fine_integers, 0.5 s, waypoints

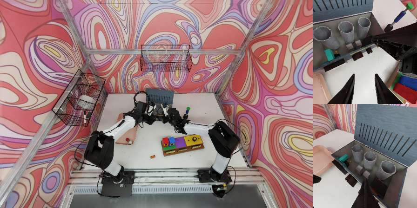R 408 8 133, 78 43 -45, 48 -88 1, 0. L 356 85 139, 43 -50 -75, -58 -79 19, 38. Camera -121 64 886, 64 -1 -77, -1 -100 0
40846,772,13301,-23992,-6236,-14789,0,35597,8497,13878,25241,-7351,8264,3760

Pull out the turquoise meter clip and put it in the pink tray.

40898,1347,13677,-23635,-6273,-14831,0,43348,12066,15016,30154,-3308,5270,3328
